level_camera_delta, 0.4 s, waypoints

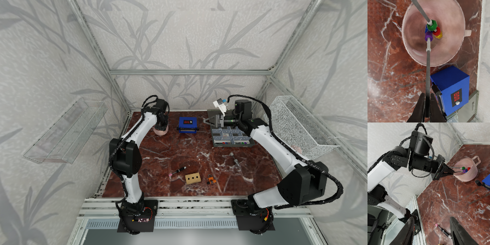R 115 480 403, -96 23 18, 29 71 65, 43. L -137 642 498, 6 92 40, 27 -40 88, 5. Camera 798, -1 77 63, 100 1 0

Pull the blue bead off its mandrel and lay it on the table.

R500500500500500500501 L509453496483501485495
